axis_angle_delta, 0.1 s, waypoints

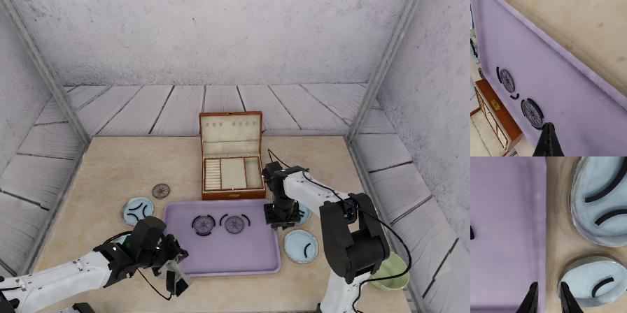R 292 -205 55, -4 -3 -100, 5 -100 2, 24. L 204 86 63, 33 -56 -76, -38 66 -65, 0. Camera -120 -51 869, 66 -2 -75, -1 -100 1

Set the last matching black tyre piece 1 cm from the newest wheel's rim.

right position: -2.0 -4.1 1.2; rotation: 0.07 -0.15 -0.99 13.2; gripper: 2.4
left position: 0.0 0.0 0.1; rotation: 0.56 0.10 0.82 0.3
